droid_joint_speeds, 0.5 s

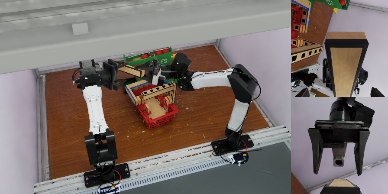R joints 46 93 61 48 -41 -61, 253 101 359, 5 98 20, 30 -21 93, 31. L joints -1 64 76 -50 58 -69, 257 159 364, 40 -86 -32, 32 -20 93, 71. Camera -598 311 1164, 65 -19 -74, -27 -96 1

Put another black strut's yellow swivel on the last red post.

[0.00, 0.00, 0.00, 0.00, 0.00, 0.00, 1.00, -0.13, 0.01, -0.07, 0.17, -0.11, -0.11, 0.21]
